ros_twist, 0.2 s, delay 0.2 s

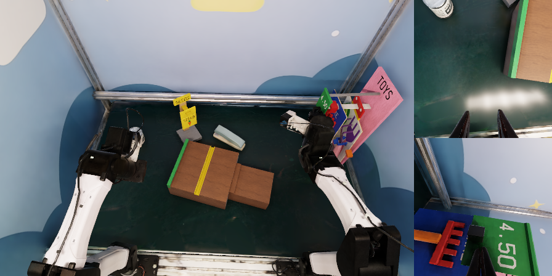R 456 -336 309, 91 -38 -17, 19 2 98, 0. L 250 273 236, 38 -3 -93, -10 -100 0, 33. Camera -100 17 963, 56 4 -83, 4 -100 -1

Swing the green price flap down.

right_twist: {linear: {x: -0.043, y: 0.047, z: -0.005}, angular: {x: 0.05, y: 0.00, z: -0.06}}
right_gripper: {position: 0.000}
left_twist: {linear: {x: 0.000, y: 0.000, z: 0.000}, angular: {x: 0.00, y: 0.00, z: 0.00}}
left_gripper: {position: 0.034}
